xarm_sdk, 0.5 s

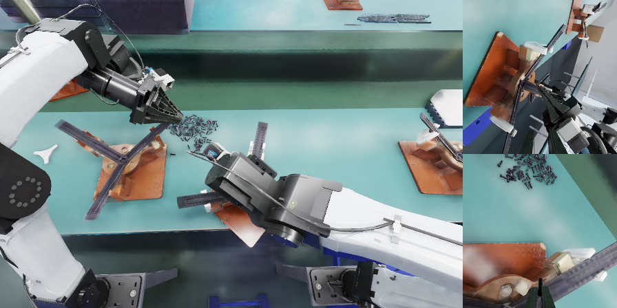R 260 -41 152, 69 12 -71, 59 -66 47, 5. L 362 110 226, -18 -85 -50, 7 -52 85, 14. Camera 69 -1 586, 47 -3 -88, -3 -100 2
right.set_servo_cartesian([260.2, -40.9, 151.7, 146.8, -31.6, 61.0])
right.set_gripper_position(46)
left.set_servo_cartesian([361.6, 109.6, 226.5, 120.3, 8.8, -7.2])
left.set_gripper_position(126)

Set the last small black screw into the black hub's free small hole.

right.set_servo_cartesian([227.8, -56.6, 134.2, 172.3, -30.3, 49.8])
right.set_gripper_position(0)
left.set_servo_cartesian([364.6, 110.9, 230.3, 119.2, 7.8, -7.1])
left.set_gripper_position(119)
